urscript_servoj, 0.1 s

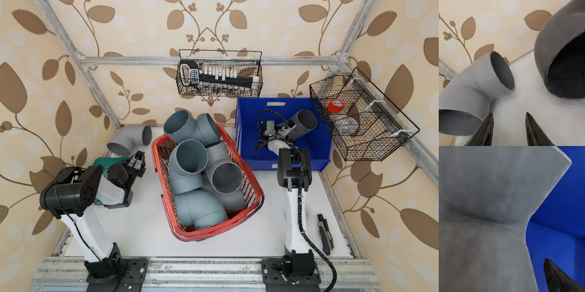R joints 1 147 112 -8 59 36, 597 -435 67, 40 -85 -36, -90 -44 5, 70. L joints 6 115 31 74 8 33, 453 336 92, 98 -3 -17, -11 -85 -51, 36. Camera -54 -59 799, 63 1 -78, 0 -100 -1
servoj([0.0252, 2.5734, 1.9542, -0.1378, 1.0346, 0.6219]) # right
rq_move(67) # right
servoj([0.1121, 2.0071, 0.5361, 1.2955, 0.1404, 0.5672]) # left
rq_move(157) # left

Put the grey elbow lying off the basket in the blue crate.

servoj([0.0252, 2.5734, 1.9542, -0.1378, 1.0319, 0.6223]) # right
rq_move(66) # right
servoj([0.0732, 2.0208, 0.5443, 1.2955, 0.0951, 0.4964]) # left
rq_move(158) # left
